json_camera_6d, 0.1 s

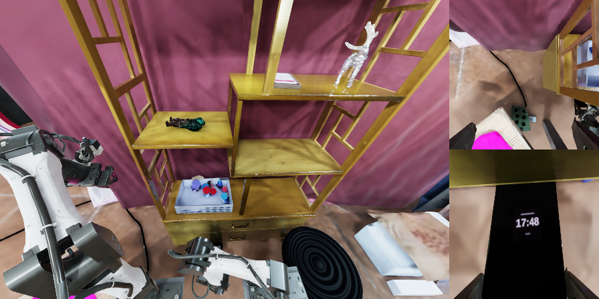R -49 657 834, -10 27 96, 99 5 9, 75. L -431 104 502, -8 37 92, 100 -2 9, 92. Camera 1107, 4 -78 -62
{"right": {"position": [-0.049, 0.657, 0.834], "rotation": [0.020, -0.962, 0.273, 0.994, 0.047, 0.094], "gripper": 0.075}, "left": {"position": [-0.431, 0.104, 0.502], "rotation": [-0.056, -0.927, 0.371, 0.996, -0.024, 0.091], "gripper": 0.092}}

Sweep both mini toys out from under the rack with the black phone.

{"right": {"position": [-0.051, 0.644, 0.880], "rotation": [0.121, -0.990, 0.079, 0.992, 0.118, -0.038], "gripper": 0.034}, "left": {"position": [-0.431, 0.104, 0.502], "rotation": [-0.056, -0.927, 0.370, 0.996, -0.024, 0.091], "gripper": 0.092}}
